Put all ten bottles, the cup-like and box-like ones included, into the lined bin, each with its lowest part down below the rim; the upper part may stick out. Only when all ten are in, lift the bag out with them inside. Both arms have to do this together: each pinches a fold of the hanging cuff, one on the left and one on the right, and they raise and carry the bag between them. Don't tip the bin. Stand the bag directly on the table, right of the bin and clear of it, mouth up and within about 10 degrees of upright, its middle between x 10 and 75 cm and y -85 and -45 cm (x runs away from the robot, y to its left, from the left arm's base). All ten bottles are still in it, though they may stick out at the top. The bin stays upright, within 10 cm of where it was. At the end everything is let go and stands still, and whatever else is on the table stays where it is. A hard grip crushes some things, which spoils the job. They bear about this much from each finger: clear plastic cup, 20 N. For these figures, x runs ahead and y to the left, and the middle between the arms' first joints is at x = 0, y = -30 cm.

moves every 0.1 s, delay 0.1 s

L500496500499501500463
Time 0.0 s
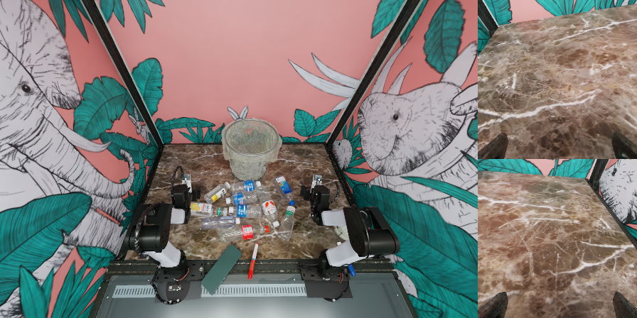C551 R606708373526544586596486478091 L435710375487546588599516507091

L500492500499501500463
L503485500497503501482
L505476501497504502500
L516472499495508505500
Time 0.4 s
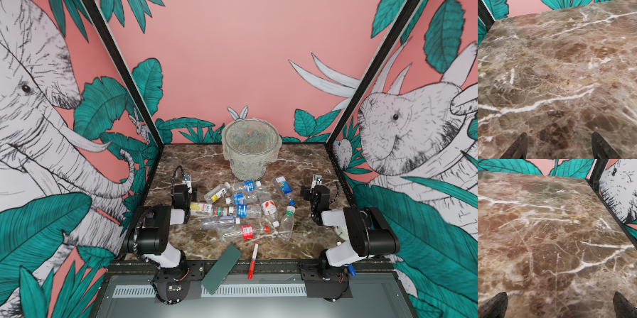C551 R606708373526544586596486478091 L436709374488549586599516505054

L526474494491512506500
L535483486488515508500
L538489480485515508500
L531495481486512507500
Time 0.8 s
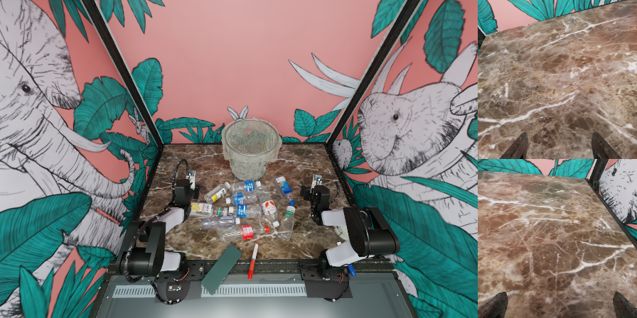C551 R606708373526544586596486478091 L444701373495553585598520493054

L531497479486512508500
L531496479487512509500
L529494480489511508500
L529492480490510508500
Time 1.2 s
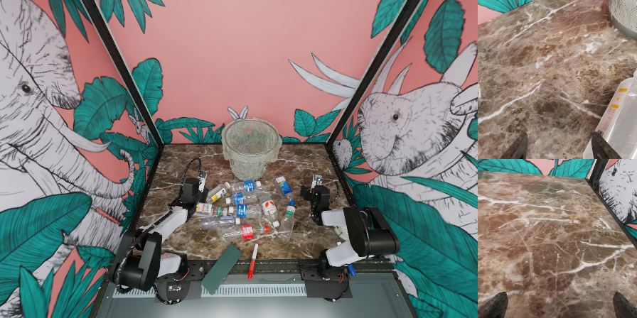C551 R606708373526544586596486478091 L456701367505565576594523474054

L528493479490510509500
L527493480491510508500
L528493479491510508500
L528493479491510509500
